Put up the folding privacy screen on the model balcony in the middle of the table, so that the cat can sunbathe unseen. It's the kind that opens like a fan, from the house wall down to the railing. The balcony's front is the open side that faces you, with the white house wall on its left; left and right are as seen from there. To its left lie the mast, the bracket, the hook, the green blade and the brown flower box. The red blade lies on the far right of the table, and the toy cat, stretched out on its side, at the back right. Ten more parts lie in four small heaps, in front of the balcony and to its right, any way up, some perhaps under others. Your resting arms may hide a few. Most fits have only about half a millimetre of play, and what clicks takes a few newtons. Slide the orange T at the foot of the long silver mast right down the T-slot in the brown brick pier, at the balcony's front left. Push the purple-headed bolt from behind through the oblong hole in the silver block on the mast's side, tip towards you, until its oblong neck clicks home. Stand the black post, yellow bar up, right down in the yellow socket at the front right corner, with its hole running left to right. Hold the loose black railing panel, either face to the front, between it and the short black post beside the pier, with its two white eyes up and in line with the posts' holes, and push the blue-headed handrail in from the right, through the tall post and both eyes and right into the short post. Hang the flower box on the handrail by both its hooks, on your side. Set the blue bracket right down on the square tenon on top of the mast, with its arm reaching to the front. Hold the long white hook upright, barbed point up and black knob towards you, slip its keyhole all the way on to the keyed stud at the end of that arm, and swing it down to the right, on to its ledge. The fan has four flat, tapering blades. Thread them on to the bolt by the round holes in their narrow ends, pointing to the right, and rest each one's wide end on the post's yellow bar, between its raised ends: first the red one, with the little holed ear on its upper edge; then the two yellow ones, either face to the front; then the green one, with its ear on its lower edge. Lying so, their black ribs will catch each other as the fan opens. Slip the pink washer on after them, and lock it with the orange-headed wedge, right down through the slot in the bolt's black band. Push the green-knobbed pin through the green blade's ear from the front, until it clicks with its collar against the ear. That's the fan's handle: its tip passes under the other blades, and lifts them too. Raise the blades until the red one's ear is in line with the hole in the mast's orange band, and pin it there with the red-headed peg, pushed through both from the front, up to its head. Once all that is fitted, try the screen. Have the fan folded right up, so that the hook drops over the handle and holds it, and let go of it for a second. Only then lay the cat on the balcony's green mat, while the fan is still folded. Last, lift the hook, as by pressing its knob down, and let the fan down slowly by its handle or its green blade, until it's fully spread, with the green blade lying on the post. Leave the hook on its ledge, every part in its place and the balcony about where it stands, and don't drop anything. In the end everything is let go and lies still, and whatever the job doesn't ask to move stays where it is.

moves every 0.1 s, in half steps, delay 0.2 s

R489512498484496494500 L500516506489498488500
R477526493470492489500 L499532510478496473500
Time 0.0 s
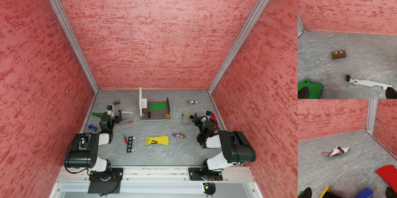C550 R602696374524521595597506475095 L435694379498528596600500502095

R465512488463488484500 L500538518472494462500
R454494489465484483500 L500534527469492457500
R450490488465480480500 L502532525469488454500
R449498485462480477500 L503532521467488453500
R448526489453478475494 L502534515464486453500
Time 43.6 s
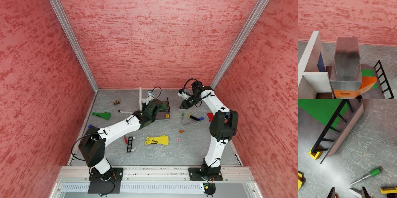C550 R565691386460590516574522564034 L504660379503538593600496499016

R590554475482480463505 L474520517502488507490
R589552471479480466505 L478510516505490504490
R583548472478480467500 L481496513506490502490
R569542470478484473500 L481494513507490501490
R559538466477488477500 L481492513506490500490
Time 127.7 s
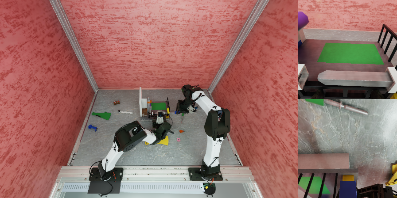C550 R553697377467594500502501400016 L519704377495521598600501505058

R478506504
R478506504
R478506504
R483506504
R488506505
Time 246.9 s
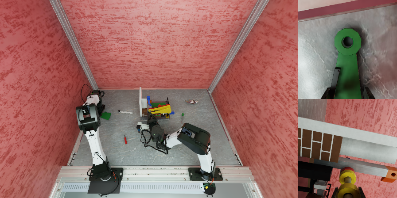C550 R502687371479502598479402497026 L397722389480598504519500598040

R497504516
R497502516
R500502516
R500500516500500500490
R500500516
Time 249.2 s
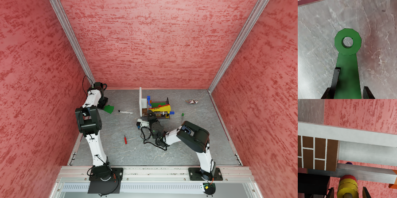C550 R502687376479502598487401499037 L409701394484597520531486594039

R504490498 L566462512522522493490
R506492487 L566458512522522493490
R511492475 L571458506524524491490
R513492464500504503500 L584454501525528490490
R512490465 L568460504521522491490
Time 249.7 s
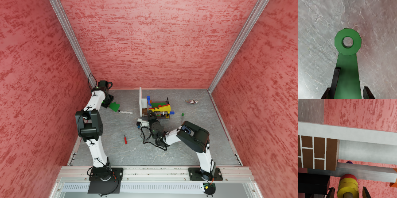C550 R502687376480502598488401499037 L422693395490594533542474587039

R508490454500498506500 L570456505524524491490
R507490443499494510500 L571458501525526493490
R507490434499492510500 L578460493525528493490
R520474465497494521500 L584448491528530492490
R540462497496496531500 L587442491532530491490
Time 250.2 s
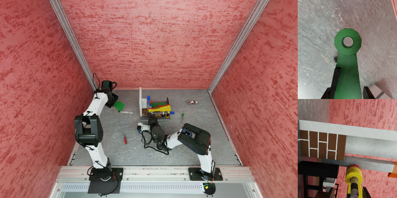C550 R503689368478504597487401501037 L434686393497590544552464577039

R548456518495498536500 L579448492529528491490
R556458533494498537500 L578450486529530491490
R555466537491494537500 L580450485530532489490
R549474535491492532500 L577456482528530490490
R547476531490490533500 L579450479530532489490
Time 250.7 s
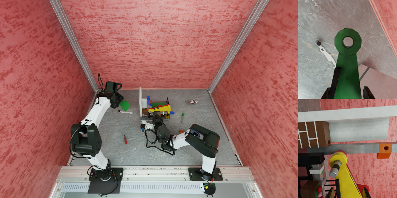C550 R512682370477501597509400504037 L449676388509582557562451561039

R546476527491490535500 L579448476530532489490
R545478521490490533500 L579450473530532489490
R544478517490488533500 L580448469532534488490
R542476516490486536500 L580446466532534488490
R542476516491488535500 L576450465529534488490
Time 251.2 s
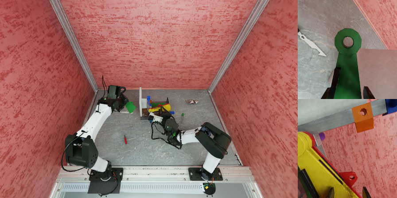C550 R522676377474501597530405509037 L462668381523572565568440542039

R545474515491490535500 L575448462530534487490
R549466516493492536500 L575450457533536486490
R552462516494496534500 L571454455530534487490
R549460514493496536500 L569450451533536486490
R545460513493496536500 L569446449534536485490
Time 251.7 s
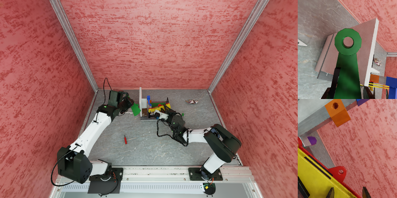C550 R525674378463503593545413521037 L472661373537563569570433524039

R540462509494496534500 L565450450532534485490
R531460504492492533500 L567448447534536485490
R517464496490484533500 L567448444536540483490
R499474486489480528500 L559456451533536486490
R484476478488472529500 L562452450536538483490
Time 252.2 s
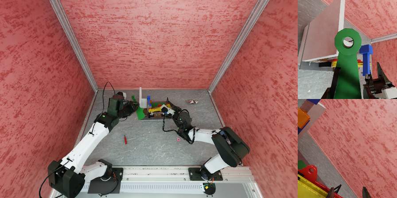C550 R533667381459499591563427527037 L483653361554548569567426498039

R478476473484468531500 L567450447541542480490
R479472469481464534500 L573454441544548480490
R478466465480462535500 L573450441548550478490
R476464461477460536500 L572448448551550478490
R476466458475458534500 L570450453552550477490
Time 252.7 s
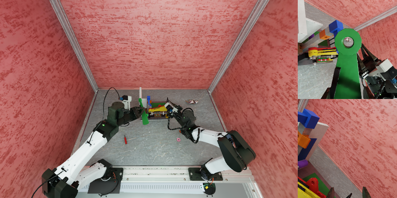C550 R531663378446497584570442542037 L492650351570534563560424475039

R477466456474458533500 L566456454555550476490
R480466453472458532500 L564458455557552478490
R481466449471458530500 L557470459558550479490
R482466447469458529500 L551476462560550480490
R485466444466458526500 L543486460561548482490
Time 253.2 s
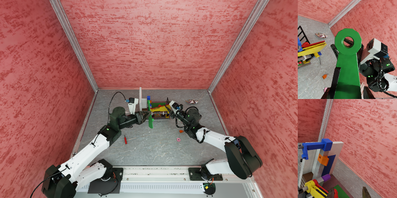C550 R528657371430496571568466565037 L502647345587514548542427446039

R486468443465458525500 L537488455563548483490
R490470438465458522504 L526492446564546484490
R490474435463458521500 L517496441564546484490
R494476434462458520500 L509514444557542486490
R495474432461458517500 L506530447549538490490
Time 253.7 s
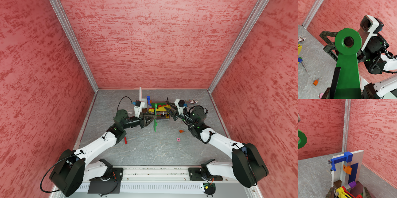C550 R526651362416494554554491584038 L510651341596498527521441422039

R500474431460458515500 L501520456538528493490
R501474429460458513500 L497500463531518492490
R503478426458458511500 L494484471525512493490
R505480425458458509500 L494490476518508495490
R507478434462466507500 L496498480514508496490
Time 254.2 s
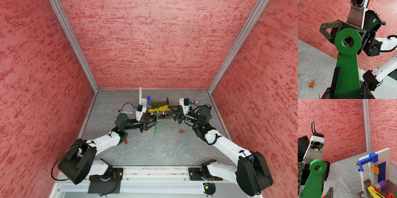C550 R526646351406494534533517593039 L511656336599492511506455411039

R508474446469474505500 L495500482513506498490
R493480462479480503500 L496498486510506498490
R480488474486486501500 L497498492507504498490
R472498486490490499500 L498496496
R471502491493492499500
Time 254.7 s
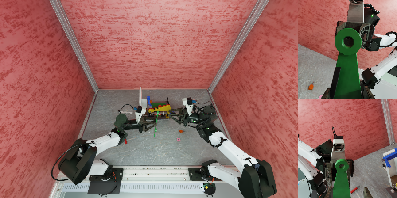C550 R527642341402494519516535592039 L511655334599490507503460408039

R474504496496496499500
R479502500496498499500 L502504501
R479500500 L500504503
R479498503498498499500 L500504503
R482500503 L500504503
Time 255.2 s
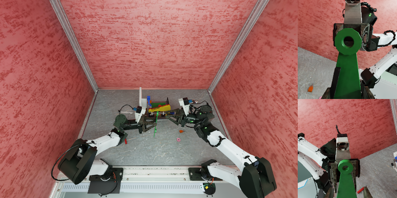C550 R522642339401494513510538592039 L511654334599489506501462407039

R489500504 L502504501
R493502502 L502504501
R496500502 L502504501
R496500502
R496500502
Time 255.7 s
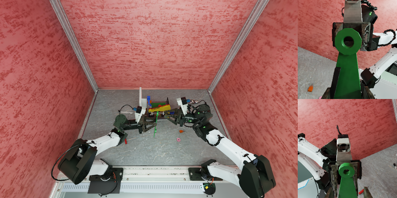C550 R520642339401495512509539592039 L511654334599489506501462407039

R496500502
hold
hold
hold
hold
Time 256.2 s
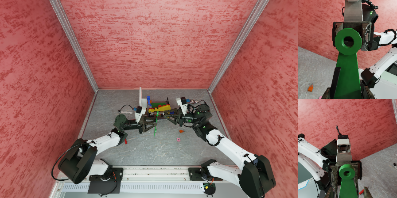C550 R519641339401495513510540591039 L511655334599489506501462408039

hold
hold
R489498501502502501500
R478496504
R469496502
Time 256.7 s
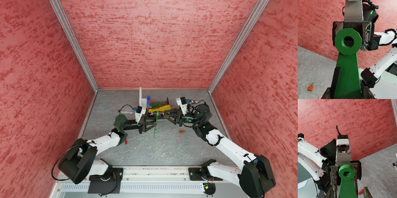C550 R519642339401495513510539591039 L511655334599489506501461408039

R472494502
R479494500503502500500
R490494502
R498496506
R502500504
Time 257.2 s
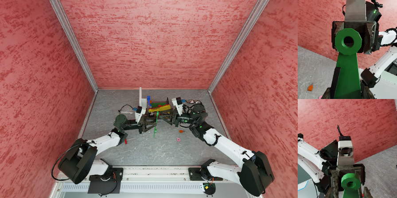C550 R514641339401495512509539592039 L511655334599489506501461408039

hold
R502500504
R502500504
R496498505
R490498505
R489498504
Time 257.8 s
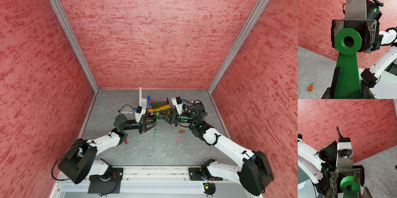C550 R513641339401496513510539592039 L511655334599489506501461408039

R486500501
R484500500
R487498499
R493498499
hold
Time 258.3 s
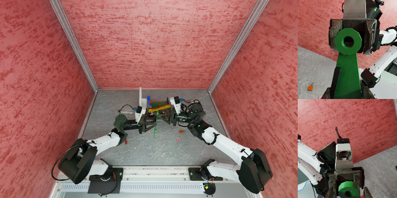C550 R511641340401496513510539592039 L511655334599489506501461408039

R498498499502500501461
R498498499502500501461
R498498496502498501475
R498498496502498501475
R498498499502498501475
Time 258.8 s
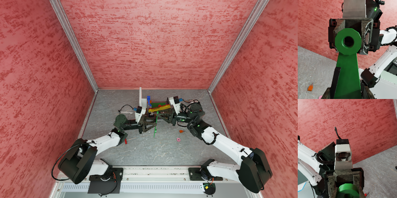C550 R510641340401496513511539591026 L511655334599489506501461408039

hold
hold
hold
R500498497
R500498497
R500498497
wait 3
R501500498
R503500500
L500498500500500500514
hold
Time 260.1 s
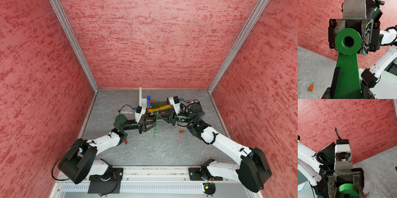C550 R510641340401496513511539592026 L511655334599489506502462408039

hold
R503508503 L500498500500500500491
R503512503494502495490 L498498499500500500490
R502514504493502496490 L498498499500500500494
R502512501493500496490
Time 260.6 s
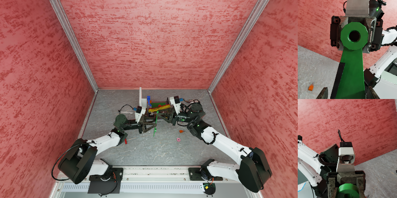C550 R510639340401494513509536593026 L511655334599490506502461408046

R502510501494500498490
R502510501494500498490
R502508501 L498496499501500498512
R501506498 L500496497501500498512
L500496497501500498507
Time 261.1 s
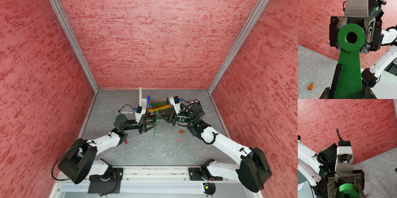C550 R510641340401495513510537592026 L511655334599490506502460408045

L500496497
R502494501 L498496499
R502494501
R502494501 L500498494501504498500
R500494500 L501496490501506498500
R502494507506504500490 L482502490
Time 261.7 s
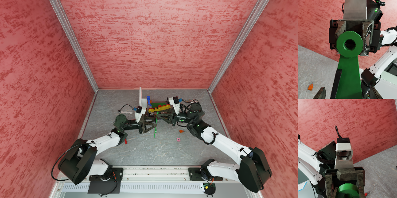C550 R510642340401496513510539591026 L511655334599490507502460408054

R502494515508510499490 L464508490499506502500
R494494510517516499490 L445518508492496506500
R483492507525522498490 L437522527488486508500
R483492504525520498490 L449524528485488508500
R477496499532524496490 L472530544477482512500
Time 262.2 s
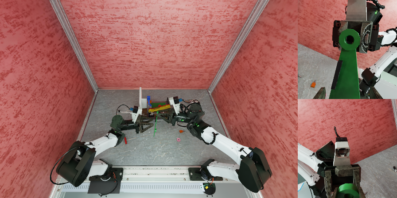C550 R510642341401496516513537592026 L505655335599489510505460409054

R474498499538530493490 L490532560470478516500
R471498491545536491490 L492530573467470519500
R474494490549540490490 L486522583470464522500
R483494496549542487490 L479530579471462528500
R487496499550544485490 L474538573470462532500
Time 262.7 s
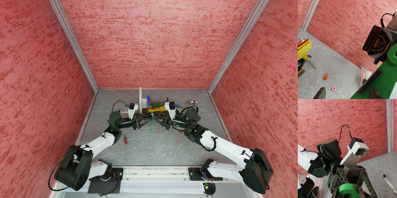C550 R503641336404494526525515596026 L500659346596500527523447418054

R493500505550544482490 L467546559470462535500
R495504506548544481490 L462550549470464537500
R498504514547544480490 L454550537470466540500
R500502516547544480490 L452548530472470542500
R502502523545544478490 L446548516472472544500
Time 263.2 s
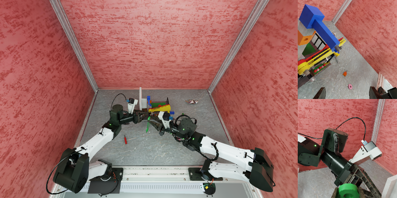C550 R498642332410495543543485589026 L495664357585524546550441437054

R500504527547542477490 L442548505472474544500
R497510534545542476490 L437546493472478547500
R495510536544540474490 L434544485471480549500
R494514540542540473490 L429538475471482549500
R496512541542540473490 L427538465469486550500
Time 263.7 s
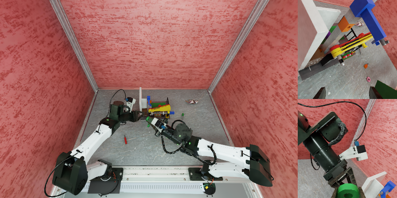C550 R497644334418494558554459573026 L487670359570549553572447454054

R497512546539540473490 L422534453469488550500
R496510547539538473490 L421530444469490550500
R499510547538538472490 L417524433468494552500
R499506544538536472490 L417518428468496552500
R499504541536536471490 L415512424467498550500
